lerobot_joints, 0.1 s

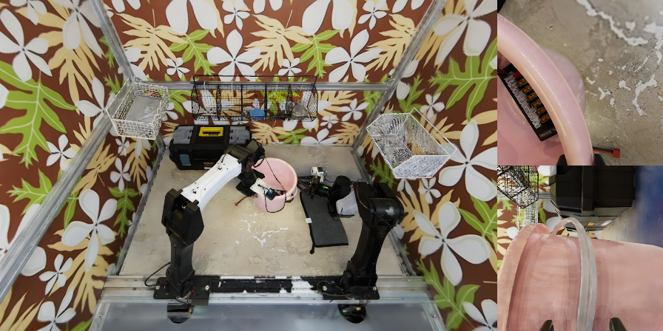R joints -2 119 41 74 -66 85, 403 -156 121, 43 90 -3, 2 -4 -100, 33. L joints -36 111 107 -75 16 93, 308 32 178, -3 -32 -95, -75 63 -19, 17. Camera -116 65 882, 63 0 -78, 0 -100 0
{"right_j1.pos": -1.9, "right_j2.pos": 118.5, "right_j3.pos": 41.0, "right_j4.pos": 74.3, "right_j5.pos": -66.0, "right_j6.pos": 84.5, "right_grip.pos": 35, "left_j1.pos": -36.2, "left_j2.pos": 111.5, "left_j3.pos": 107.1, "left_j4.pos": -74.9, "left_j5.pos": 16.2, "left_j6.pos": 93.5, "left_grip.pos": 18}

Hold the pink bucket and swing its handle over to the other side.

{"right_j1.pos": -0.7, "right_j2.pos": 119.1, "right_j3.pos": 41.9, "right_j4.pos": 74.4, "right_j5.pos": -63.4, "right_j6.pos": 84.9, "right_grip.pos": 34, "left_j1.pos": -36.2, "left_j2.pos": 111.5, "left_j3.pos": 107.1, "left_j4.pos": -74.9, "left_j5.pos": 16.2, "left_j6.pos": 93.4, "left_grip.pos": 0}
